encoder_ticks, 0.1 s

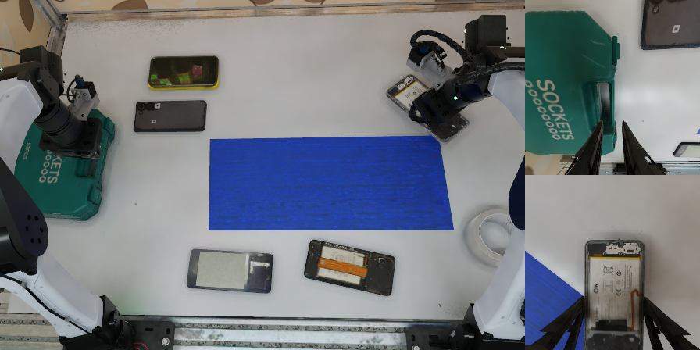R joints -3 122 91 -43 -14 -39, 465 -285 50, 27 24 -93, 63 -78 -1, 76. L joints 13 110 84 -65 0 16, 345 393 83, 0 0 -100, -4 -100 0, 27. Camera -1 -5 847, 36 7 -93, 2 -100 -6
2018,3432,3082,1554,1887,1600,76,2201,3297,3006,1314,2045,2234,27

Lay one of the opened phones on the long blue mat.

2079,3238,2866,1686,1982,1886,66,2201,3297,3006,1314,2045,2234,26
